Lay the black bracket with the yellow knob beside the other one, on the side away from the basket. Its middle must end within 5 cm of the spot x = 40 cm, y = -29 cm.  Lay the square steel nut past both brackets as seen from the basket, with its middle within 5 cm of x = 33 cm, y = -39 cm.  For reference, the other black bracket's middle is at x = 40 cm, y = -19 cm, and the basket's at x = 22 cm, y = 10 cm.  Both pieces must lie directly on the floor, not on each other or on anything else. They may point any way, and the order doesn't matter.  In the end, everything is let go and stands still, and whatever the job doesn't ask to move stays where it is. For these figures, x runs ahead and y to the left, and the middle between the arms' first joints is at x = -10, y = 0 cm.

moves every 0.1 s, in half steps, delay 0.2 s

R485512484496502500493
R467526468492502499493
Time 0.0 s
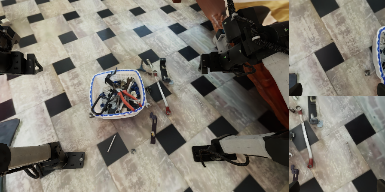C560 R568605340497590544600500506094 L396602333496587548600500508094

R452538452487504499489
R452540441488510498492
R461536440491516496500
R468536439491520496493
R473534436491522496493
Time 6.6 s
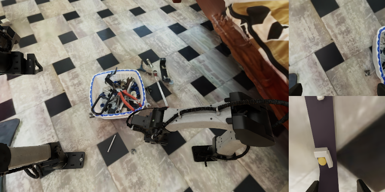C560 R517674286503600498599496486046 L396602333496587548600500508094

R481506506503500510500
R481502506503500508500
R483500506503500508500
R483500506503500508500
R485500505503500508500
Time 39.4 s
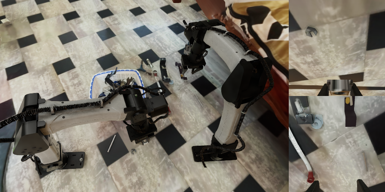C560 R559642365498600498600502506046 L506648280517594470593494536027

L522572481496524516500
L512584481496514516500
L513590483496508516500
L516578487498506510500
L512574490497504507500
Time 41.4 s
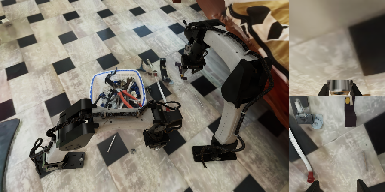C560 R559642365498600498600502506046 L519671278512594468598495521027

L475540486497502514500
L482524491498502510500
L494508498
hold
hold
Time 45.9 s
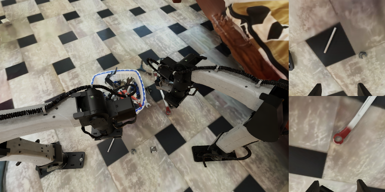C560 R538647321501600495565503576046 L470641285500600499599500510045

R485496454504474506500 L414478519520504503500
R482498451504472506500 L411482520521504506500
R478500440505468504500 L396480521523504507500
R484498453505474504500 L417482516520504503500
R482498446504470506500 L422484515519504505500
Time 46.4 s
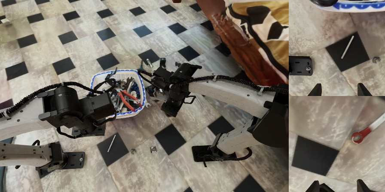C560 R534648311502600496550503587046 L456636288500600508600499508045

R479500437502466505500 L422488515519504505500
R480498439502468505500 L432494515517502506500
R477500436502464505500 L451496511513502505500
R476504433502462505500 L471502508509502504500
R481504442502468505500 L482506508507500503500
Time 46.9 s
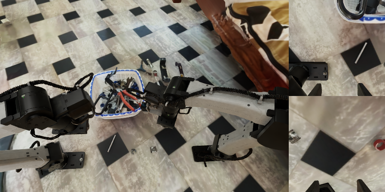C560 R528649300503600496531503595046 L444631289500599517600499506045

R478510438502466505500 L484506509507498503500
R477514436502464505500 L485506507507498503500
R479514443501466503500 L485506507507498503500
R482522446501468503500 L487504506506498500500
R483530455500472500500 L493500506505498498500
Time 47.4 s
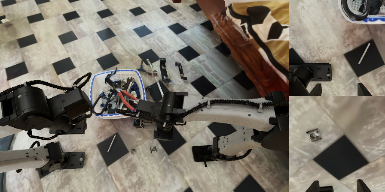C560 R523650287501600497508503600046 L442631290498598518600501505045

R483534455500470500500 L498498506
R486532463501474498500 L503500503
R493532474500480500500 L506502502
R496532481500486500500 L506502502
R499532485500488500500 L506500502
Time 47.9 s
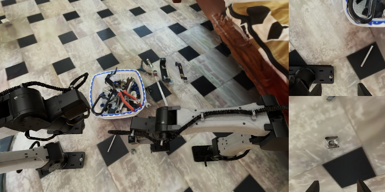C560 R519654279501600497490503599046 L440632290498598520600501506045

R499530485501488498500 L506500502
R501528485500488500500 L506500502
R501526487500490500500 L506500502
R502528488501490498500
R502524488501490498500
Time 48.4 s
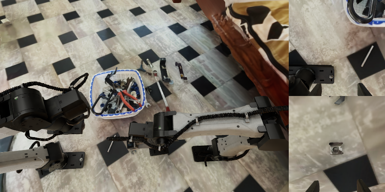C560 R517658277501600498485503599046 L440632290498598520600501506045

R504520491501492498500
R507514494501494498500
R508512495
R508512495
R508512495
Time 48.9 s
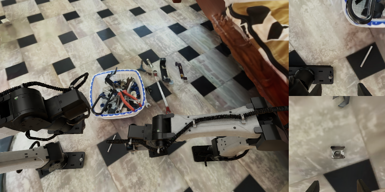C560 R517659276501600498482503598046 L440632290498598520600501506045

R508508497
R503504497
hold
hold
hold
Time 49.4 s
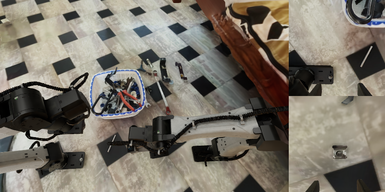C560 R518661276502600498481503598046 L440632290498598520600501506045

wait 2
R500526504500502500500
R497548507500504500500
R496546509
R490544509
R486538510500504506500
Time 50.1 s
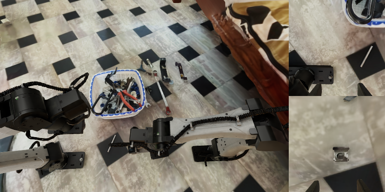C560 R519665275503600497480503598046 L440632290498598520600501506045

R488538508500504504500
R491536507
R488528508
R491520507
R491518507
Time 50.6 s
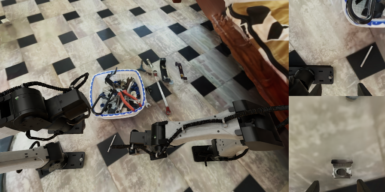C560 R518673275503600497480503598046 L440632290498598520600501506045

R495518507
R497520507
R497522507
R495516507
R495510507
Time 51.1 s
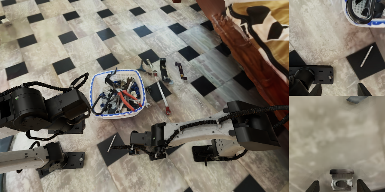C560 R518676275502600498480503598046 L440632290498598520600501506045

R497504507
R497504507
R500504506
R500504506
R500504506
R500504506
R500504506
R500504506
R500504506
R500504506
R500504506
R500504506
R500504506500504500460
R500504506500504500460
R500504506500504500474
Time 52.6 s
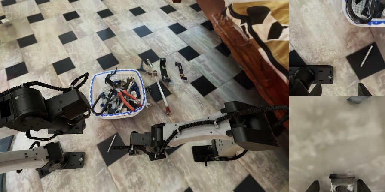C560 R518678275502600498480503598046 L440632290498598520600501506045

R500504506500504500474
R500504506500504500474
R502488505
R502470505
R500450504
R500428504
R497414503
R495408502
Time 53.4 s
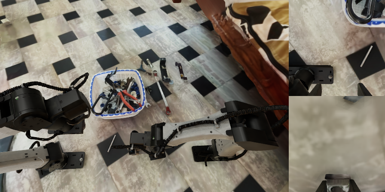C560 R518677276503600498481503598027 L440632290498598520600501506045

R499426502
R506446502
R506460502
R501464503
R497464501
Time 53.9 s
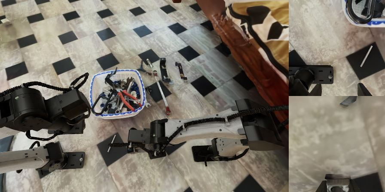C560 R517669276503600498481503598027 L440632290498598520600501506045

R497464503
R495466502500502506490
R497478501
R500490500
hold
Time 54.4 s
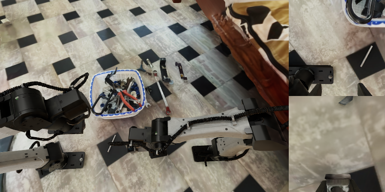C560 R517665276501600498481502598027 L440632290498598520600501506045

hold
hold
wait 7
R516500519
R537498538
R558498556
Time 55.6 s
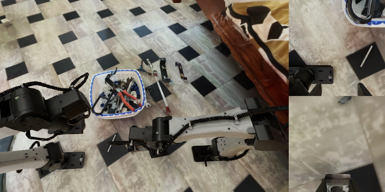C560 R518664277502600498482502598027 L440632290498598520600501506045

R574502558499494497490
R577504557500490496490
R561508536498486495490
R562510534498486493490
R569510539498486493490
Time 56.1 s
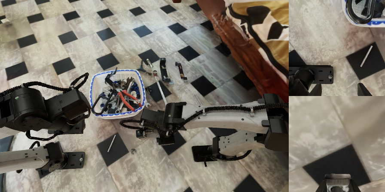C560 R526662289498600498489501599027 L440632290498598520600501506045

R580510549498488493490
R568508536497486492490
R565508533497484492490
R567510538497482492490
R579510547497486492490
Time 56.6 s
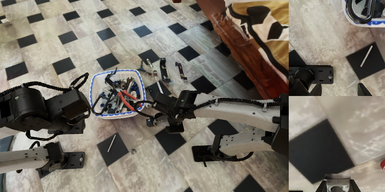C560 R536661300498600499489501599027 L440632290498598520600501506045

R565510531497484492490
R561510530494482493490
R565512533494482493490
R573512545494486493490
R555510529494484493490
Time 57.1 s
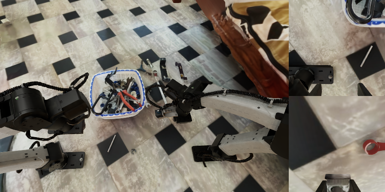C560 R546661311498600500489500599027 L440632290498598520600501506045

R549510529494482493490
R550508538493482495490
R559508554493484495490
R544508542493484495490
R538510540493482495490
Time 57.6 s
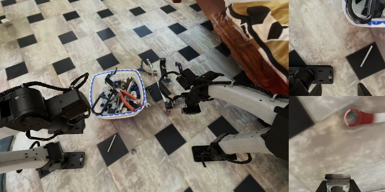C560 R557660322499600500489500599027 L440632290498598520600501506045

R540510547493484495490
R548510561493486495490
R541510545493488497490
R537512544493484497490
R537512548493484497490
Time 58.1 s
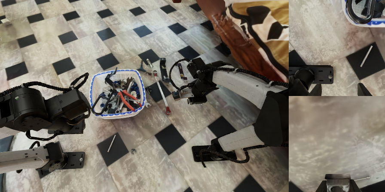C560 R566660334499600500489500599027 L440632290498598520600501506045

R542512563493486497490
R532514544491488496490
R531516544491488496490
R530518545488488498490
R537518561488490498490
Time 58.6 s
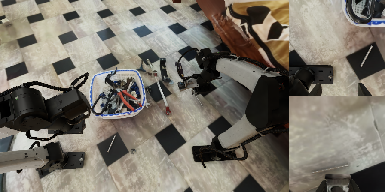C560 R573659348499600502487498599027 L440632290498598520600501506045

R531520544488490498490
R528520540488488498490
R529520541488488498490
R534520556488490498490
R530524539488492498490
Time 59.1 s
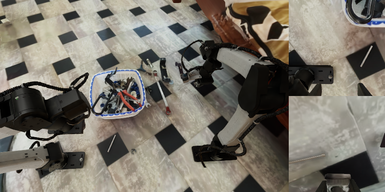C560 R579659361499600502486498599027 L440632290498598520600501506045

R527534536485492499490
R529542537484490498490
R530548550485490499490
R526548533485492499490
R516558508485492499490
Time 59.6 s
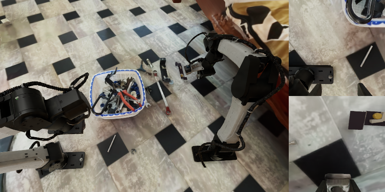C560 R585660376500600503486497599027 L440632290498598520600501506045

R507564494485492499490
R505570493485492499490
R506572496487492499490
R507570498489492500490
R505562498492494499490
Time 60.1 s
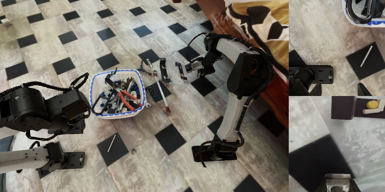C560 R588665380500600501485499599027 L440632290498598520600501506045

R504558495492494499490
R501560492492494499490
R501564487489494500490
R501568485487494499490
R501566485487494499490
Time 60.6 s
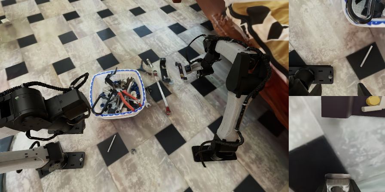C560 R588668382500600502485498599027 L440632290498598520600501506045

R502558484489494500490
R501552481489494500490
R500548483489494500490
R502544484490494498490
R502542484490494498490
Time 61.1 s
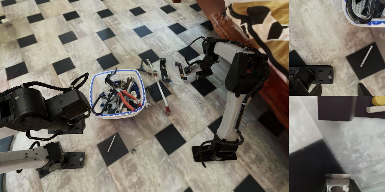C560 R588672382500600501485499599027 L440632290498598520600501506045

R502542484489494500490
R501538485489494500490
R502528490494496500490
R500512494
hold
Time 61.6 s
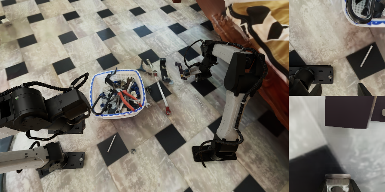C560 R588676380500600497483503598027 L440632290498598520600501506045

R501494503
R501494503
R501494503
R501494503
R501494503
R501494503
R501496503
R501496503
R501496503
R501496503502500501522
R501496503502500501522
R501496503502500501519
R497496501
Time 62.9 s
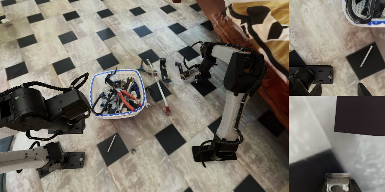C560 R589678380500600496482504598038 L440632290498598520600501506045

R496496499
R496496499
R494470498
R496444499
R488404493
R479366488
R455352466
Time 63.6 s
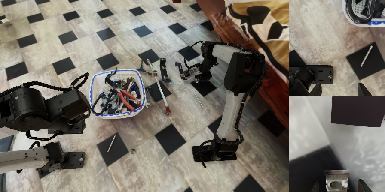C560 R589676380500600496482504598048 L440632290498598520600501506045

R435350446
R424376435
R429400439492504499500
R458438454492506499500
R480462467494508500500
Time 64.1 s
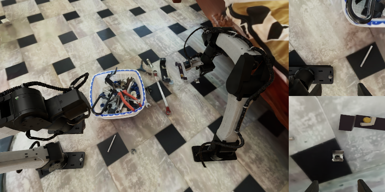C560 R581653377500600499479501598048 L440632290498598520600501506045

R494474476496508499500
R496474483498506499500
R495474485
R495474485
R495474490
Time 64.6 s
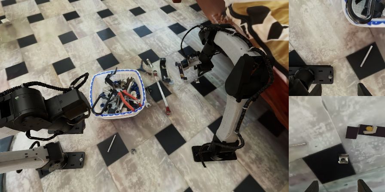C560 R578650374500600496481504598048 L440632290498598520600501506045

R495478496
R496488500
R496498500
R497504501
R499504502
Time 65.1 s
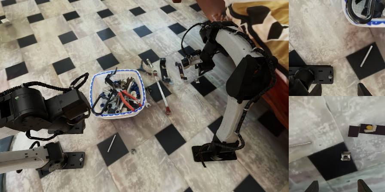C560 R577647372500600496483503598048 L440632290498598520600501506045

R501504503
R501504503
R501504503
R501504503
R501504503
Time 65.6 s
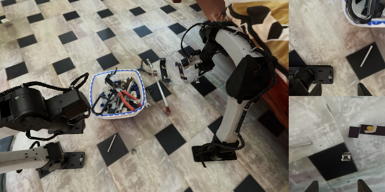C560 R577647372500600496483504598048 L440632290498598520600501506045

R501504503
R501504503
R501504503
R501504503
R501504503
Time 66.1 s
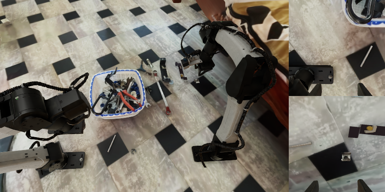C560 R577647372500600496483504598048 L440632290498598520600501506045

hold
hold
hold
hold
hold
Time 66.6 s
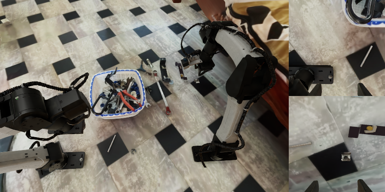C560 R577647372500600496483504598048 L440632290498598520600501506045

done
